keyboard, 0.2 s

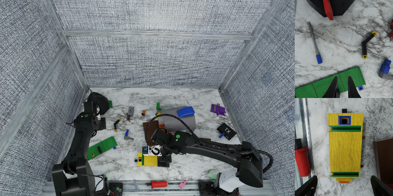R 83 798 238, -27 96 0, 0 0 100, 87. L -262 764 401, -7 92 40, 98 0 18, 18. Camera 900, 2 78 63, 100 -3 0

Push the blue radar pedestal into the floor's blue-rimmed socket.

R> d1 L> x1
